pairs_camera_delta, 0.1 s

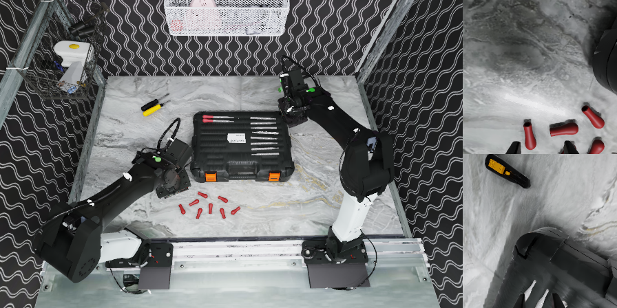R 200 -142 995, 2 0 100, 39 92 -1, 18. L -178 110 916, 0 30 95, 93 -36 12, 29. Camera 944, 2 -48 -88

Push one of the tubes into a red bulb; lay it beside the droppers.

R: position x=-31 y=+11 z=+2 rotation rx=-11.1 ry=-0.4 rz=+11.2 | L: position x=+4 y=+43 z=-13 rotation rx=-10.6 ry=-3.2 rz=-4.7 grip=-1
